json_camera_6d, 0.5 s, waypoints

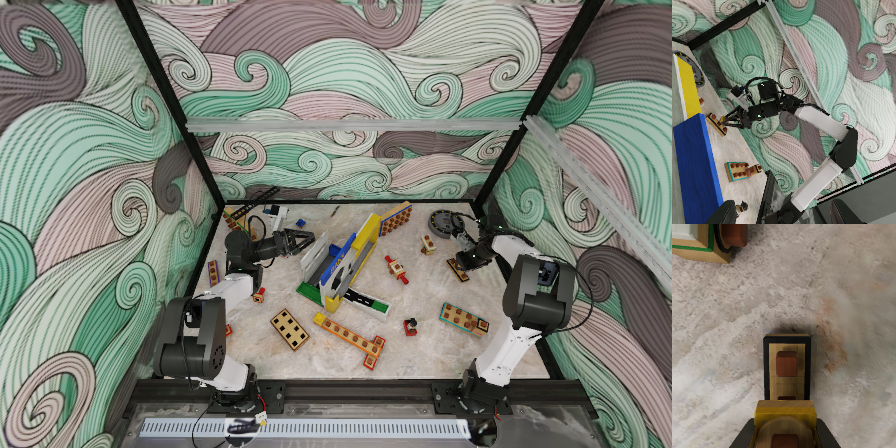R 446 146 955, -8 44 89, 94 -26 22, 30. L -72 38 743, 96 -25 9, 4 -22 -98, 53. Camera 876, -1 -65 -76
{"right": {"position": [0.446, 0.146, 0.955], "rotation": [-0.331, -0.859, 0.391, 0.940, -0.263, 0.217], "gripper": 0.030}, "left": {"position": [-0.072, 0.038, 0.743], "rotation": [-0.261, -0.945, 0.199, 0.035, -0.215, -0.976], "gripper": 0.053}}

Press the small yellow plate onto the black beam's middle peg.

{"right": {"position": [0.446, 0.147, 0.959], "rotation": [-0.334, -0.857, 0.392, 0.939, -0.266, 0.217], "gripper": 0.000}, "left": {"position": [-0.071, 0.039, 0.743], "rotation": [-0.263, -0.944, 0.198, 0.037, -0.215, -0.976], "gripper": 0.053}}
